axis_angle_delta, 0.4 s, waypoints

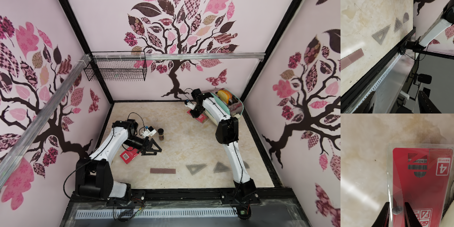R 519 -126 80, 21 10 -97, 69 -72 8, 20. L 180 133 211, -20 -85 -49, -13 -47 87, 56. Camera -129 64 881, 64 -1 -76, -2 -100 -1

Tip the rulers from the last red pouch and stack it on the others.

right position: 0.0 -0.2 -0.2; rotation: -0.99 0.16 -0.01 0.6; gripper: 1.4
left position: 0.0 0.0 0.0; rotation: -0.86 0.08 -0.51 0.1; gripper: 5.6
